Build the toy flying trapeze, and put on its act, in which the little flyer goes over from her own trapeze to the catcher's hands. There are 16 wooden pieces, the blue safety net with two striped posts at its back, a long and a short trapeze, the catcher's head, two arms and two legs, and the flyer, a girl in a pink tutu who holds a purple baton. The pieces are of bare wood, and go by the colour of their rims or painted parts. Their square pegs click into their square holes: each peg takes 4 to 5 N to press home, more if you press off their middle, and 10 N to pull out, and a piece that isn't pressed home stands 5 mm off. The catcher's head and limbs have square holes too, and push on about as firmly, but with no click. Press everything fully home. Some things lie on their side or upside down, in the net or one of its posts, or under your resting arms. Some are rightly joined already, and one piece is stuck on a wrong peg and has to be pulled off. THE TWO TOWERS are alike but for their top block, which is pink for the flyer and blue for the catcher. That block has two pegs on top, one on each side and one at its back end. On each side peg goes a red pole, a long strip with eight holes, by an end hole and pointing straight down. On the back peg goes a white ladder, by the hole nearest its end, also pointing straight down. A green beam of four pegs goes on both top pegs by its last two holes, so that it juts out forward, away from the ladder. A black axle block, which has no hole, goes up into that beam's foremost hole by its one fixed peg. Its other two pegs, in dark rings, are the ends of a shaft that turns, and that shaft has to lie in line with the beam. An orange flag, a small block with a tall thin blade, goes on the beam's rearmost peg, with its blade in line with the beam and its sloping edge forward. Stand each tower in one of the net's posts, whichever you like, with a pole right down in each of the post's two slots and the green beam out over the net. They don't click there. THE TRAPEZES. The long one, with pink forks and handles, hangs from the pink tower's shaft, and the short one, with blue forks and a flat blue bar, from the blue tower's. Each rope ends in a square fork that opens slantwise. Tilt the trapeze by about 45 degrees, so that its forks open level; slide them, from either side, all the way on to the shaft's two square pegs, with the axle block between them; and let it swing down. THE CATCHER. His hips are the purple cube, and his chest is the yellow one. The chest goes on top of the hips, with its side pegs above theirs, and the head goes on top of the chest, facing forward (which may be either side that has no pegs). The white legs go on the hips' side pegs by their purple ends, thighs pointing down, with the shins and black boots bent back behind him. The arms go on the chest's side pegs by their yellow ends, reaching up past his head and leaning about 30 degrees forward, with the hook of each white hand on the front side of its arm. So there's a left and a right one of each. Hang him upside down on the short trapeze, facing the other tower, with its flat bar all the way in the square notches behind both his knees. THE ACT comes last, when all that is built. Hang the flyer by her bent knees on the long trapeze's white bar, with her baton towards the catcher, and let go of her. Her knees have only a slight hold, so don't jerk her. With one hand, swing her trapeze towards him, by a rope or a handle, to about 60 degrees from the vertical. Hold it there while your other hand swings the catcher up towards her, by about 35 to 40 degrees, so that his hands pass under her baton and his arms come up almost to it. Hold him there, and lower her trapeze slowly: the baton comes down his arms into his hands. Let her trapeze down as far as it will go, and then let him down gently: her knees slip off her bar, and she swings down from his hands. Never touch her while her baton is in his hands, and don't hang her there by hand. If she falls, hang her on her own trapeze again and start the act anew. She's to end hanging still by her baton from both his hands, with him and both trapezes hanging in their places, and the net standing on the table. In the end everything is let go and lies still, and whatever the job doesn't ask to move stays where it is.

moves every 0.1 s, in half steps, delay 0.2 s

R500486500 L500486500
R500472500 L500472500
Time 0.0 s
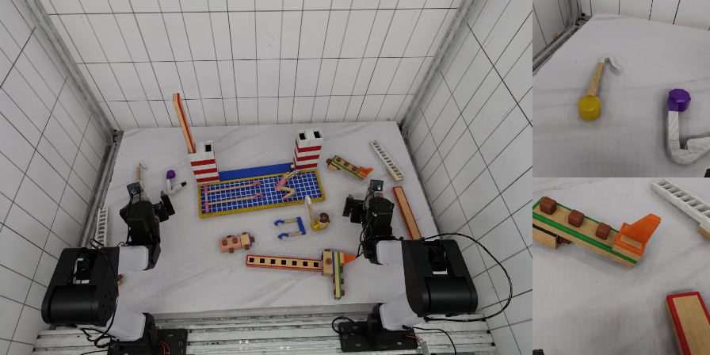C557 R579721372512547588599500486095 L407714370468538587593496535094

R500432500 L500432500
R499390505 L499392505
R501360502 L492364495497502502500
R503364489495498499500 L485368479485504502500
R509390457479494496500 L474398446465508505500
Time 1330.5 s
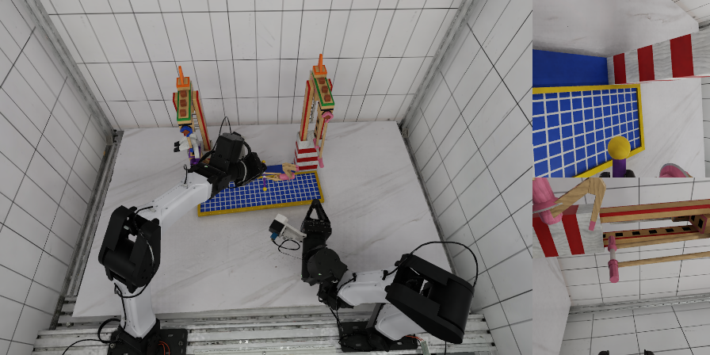C557 R533683348511491599505401490021 L499697387560561552569427505006

L515476544508486483494
L521478534507490489494
L521482522507492493494
L522484517506494494494
L522490510505496497494
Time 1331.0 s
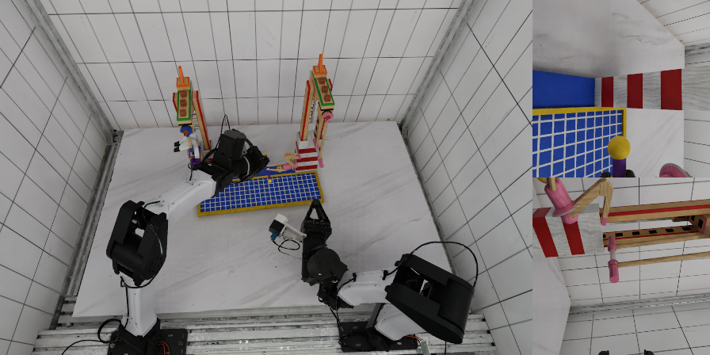C557 R533683348511491599505401490021 L502696393560556557563423510006

L524492509505496497494
L522494510505496497494
L521494511505496497494
L513494511
L508492509
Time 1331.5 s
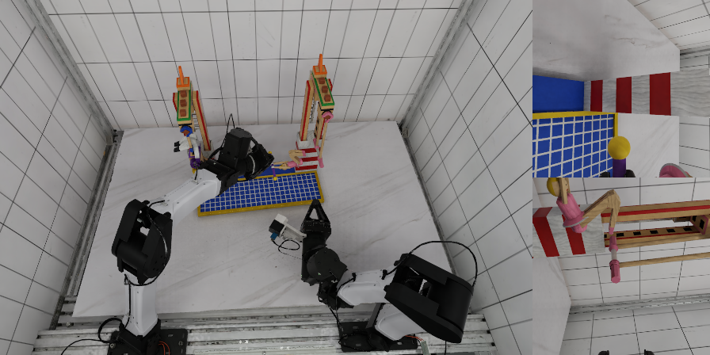C557 R533684348511491599505401491021 L506695394560555557562422510006

L505492509
L505492509
L505492509
L505492509
L505492509
L504492507
L505494504
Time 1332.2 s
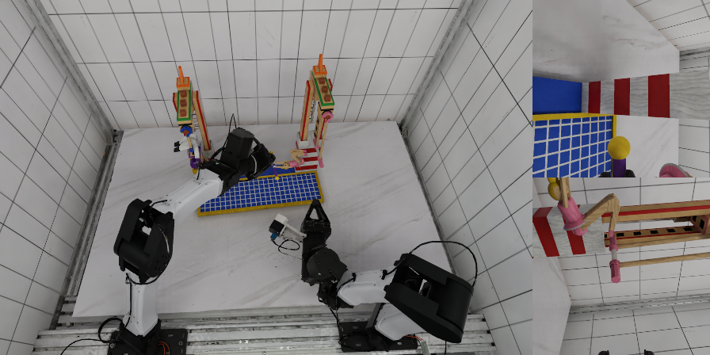C557 R533684348511491599505401491021 L506695395560554559561422509006

L504496502
hold
hold
hold
L507498500
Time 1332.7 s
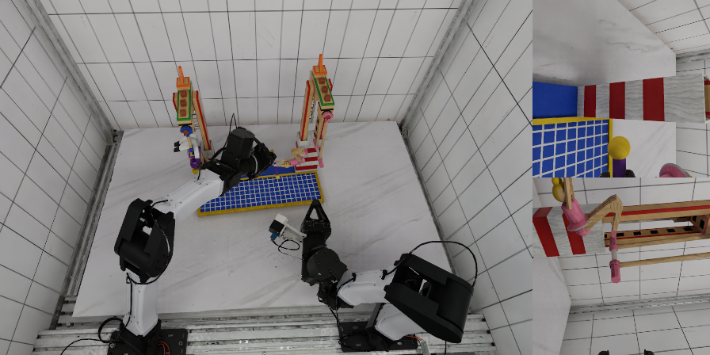C557 R533684348511491599505401491021 L507695395560553560561421509006

L513500502499502498494
L519500500
L523502500501502497494
L524502497500502496494
L525502499
L524500502500502496494
L524498502
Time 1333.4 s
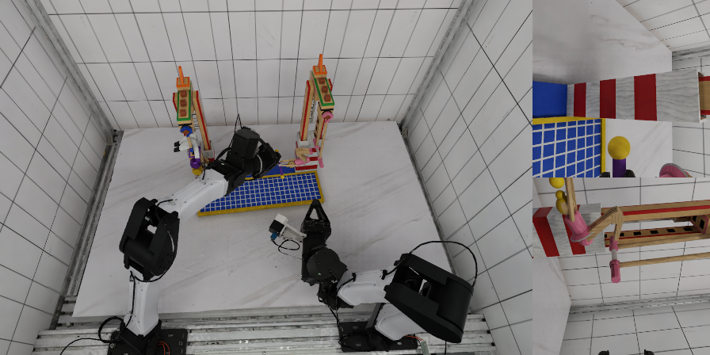C557 R533684348511491599505401491021 L512695395562552559560420508006

L522498501
L522498501501502497494
L514498501
L513500502
L513500502
